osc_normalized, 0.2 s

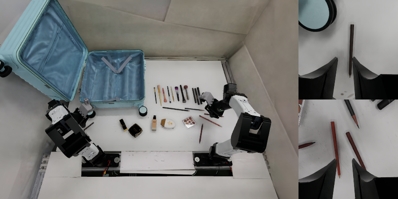R 259 -342 62, 23 31 -92, 84 -55 3, 29. L 203 440 54, 33 -28 -90, -72 -70 -4, 28. Camera -168 40 965, 51 0 -86, -1 -100 0

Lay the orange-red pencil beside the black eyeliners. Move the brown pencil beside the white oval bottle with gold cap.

[0.005, -0.030, -0.020, -0.004, -0.018, -0.029, 0.40, 0.000, 0.000, 0.000, 0.001, 0.007, -0.001, 0.40]
